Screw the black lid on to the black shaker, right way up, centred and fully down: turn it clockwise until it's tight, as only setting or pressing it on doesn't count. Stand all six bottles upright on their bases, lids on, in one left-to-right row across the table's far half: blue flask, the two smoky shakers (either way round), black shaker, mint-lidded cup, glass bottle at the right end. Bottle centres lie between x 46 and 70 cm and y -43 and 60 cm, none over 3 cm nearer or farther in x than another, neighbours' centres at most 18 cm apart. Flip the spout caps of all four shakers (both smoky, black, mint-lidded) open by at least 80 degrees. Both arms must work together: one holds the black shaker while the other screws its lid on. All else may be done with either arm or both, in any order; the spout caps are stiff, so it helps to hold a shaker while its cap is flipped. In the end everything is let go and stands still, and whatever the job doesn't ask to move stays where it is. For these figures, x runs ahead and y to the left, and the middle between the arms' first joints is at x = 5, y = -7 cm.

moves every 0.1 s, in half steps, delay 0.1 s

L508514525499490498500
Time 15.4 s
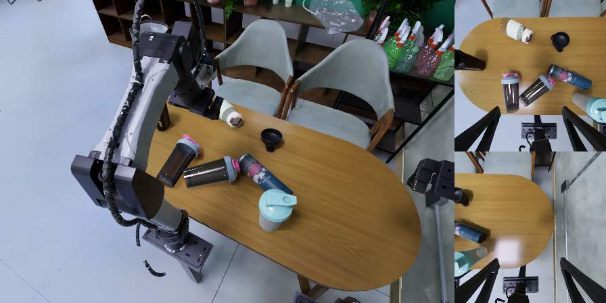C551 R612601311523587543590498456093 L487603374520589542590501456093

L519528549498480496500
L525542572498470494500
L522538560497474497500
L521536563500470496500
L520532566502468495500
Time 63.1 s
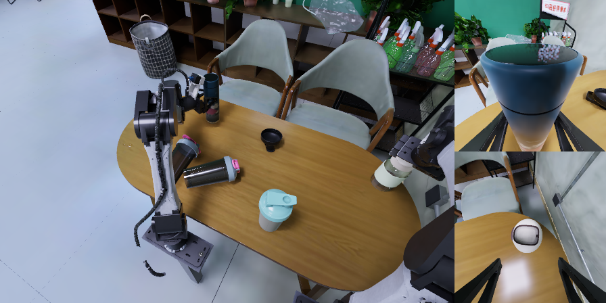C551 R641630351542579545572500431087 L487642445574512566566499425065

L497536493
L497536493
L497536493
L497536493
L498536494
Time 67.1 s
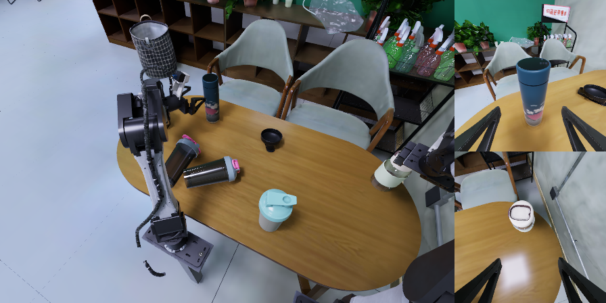C551 R634624339540582541573499431087 L474633434571514569569501428092

L506518408476474526500
L509534411474474524500
L507550440472480516500
L507556440471482515500
L508556433471480513500
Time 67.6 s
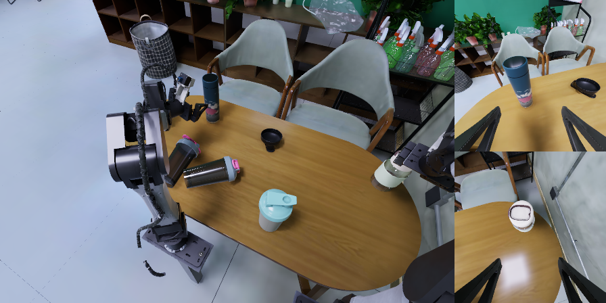C551 R634624339540582541573499431087 L477627418559526576578508437092

L518552411471480513500
L516540430477484512500
L513536434478484510500
L513548429474484509500
L519556413469484509500
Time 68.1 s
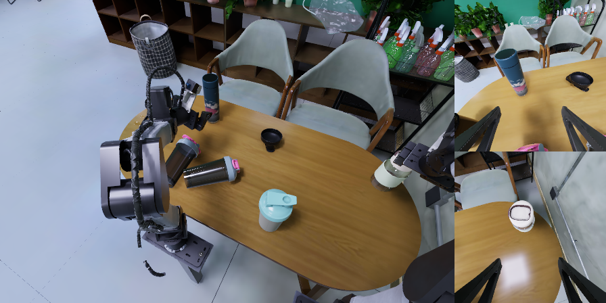C551 R634624339540582541573499431087 L481627405550535579582511444092

L514548431473486507500
L512548432472484506500
L512556427469484505500
L520558411467484505500
L511550430471486504500
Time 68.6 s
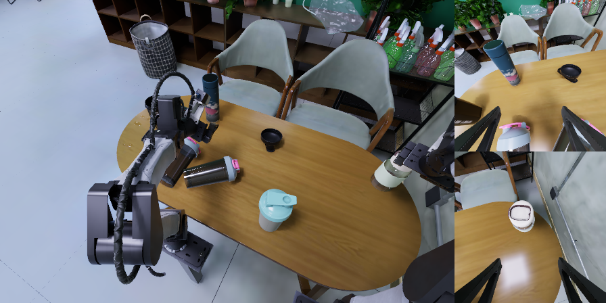C551 R634624339540582541573499431087 L487628390544542579584512446092

L509552431471486504500
L508560429469486505500
L517562412467488505500
L509554431471488504500
L506554432472488506500
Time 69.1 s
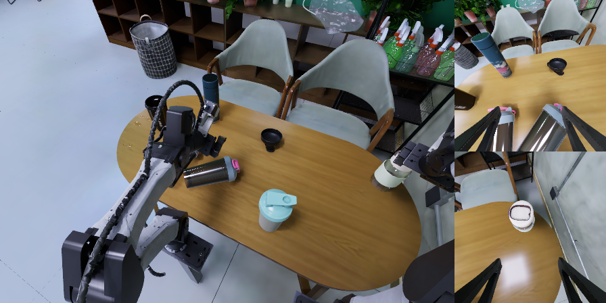C551 R634624339540582541573499431087 L494627375543547577584511446092

L508560429470490506500
L516562415470494506500
L506552434475492507500
L502554438474494509500
L505556435474496509500
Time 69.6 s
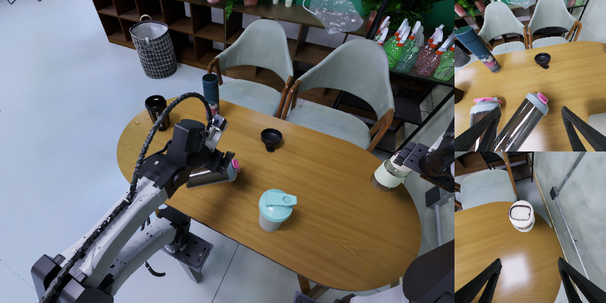C551 R634624339540582541573499431087 L499628362546550573582508443092

L513554420474502511500
L505546441480498509500
L500544445482496510500
L500544445483498512500
L510542437485504511500
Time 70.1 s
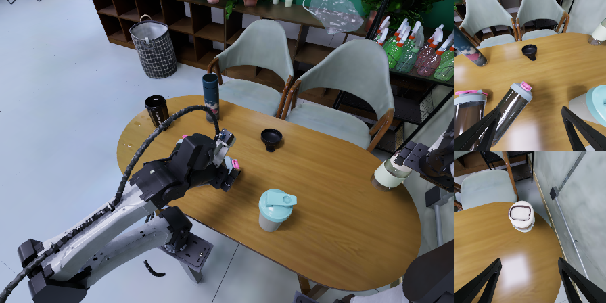C551 R634624339540582542573499431087 L505631347552557564576504435092

L509540435487506510500
L508538438490504511500
L505536450491500510500
L506534454495498509500
L509534455499496507500
